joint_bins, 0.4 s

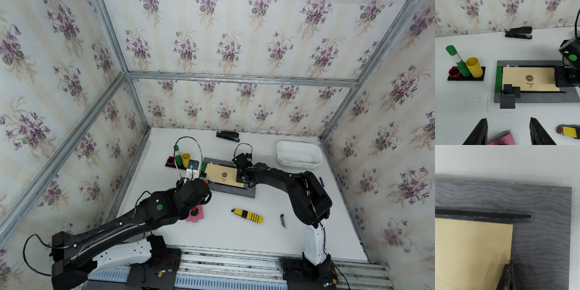R joints 37 119 79 -28 19 38, 396 -63 30, 49 -4 -87, -6 -100 1, 0. L joints -57 53 53 -43 -40 -33, 229 154 256, 84 -11 -53, -12 -99 1, 44. Camera -127 58 889, 65 4 -76, 7 -100 1

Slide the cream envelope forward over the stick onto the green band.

127 125 129 125 129 128 0 128 128 128 128 128 128 118
